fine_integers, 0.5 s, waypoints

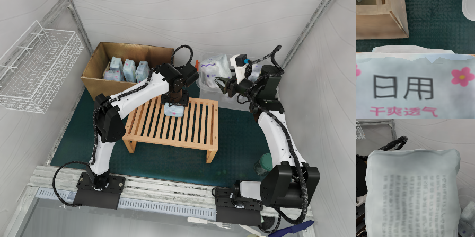R 381 -154 355, 62 77 -16, 78 -63 -2, 54. L 349 17 191, 32 1 -95, 0 -100 -1, 75. Camera -167 -34 879, 53 3 -85, 11 -99 3
38086,-15381,35468,-18483,-8625,-15552,5359,34895,1750,19093,-30895,-13,-5100,7456

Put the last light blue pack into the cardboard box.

38089,-15383,35466,-18485,-8624,-15553,4376,35392,2815,23194,-30927,-51,-5770,6320
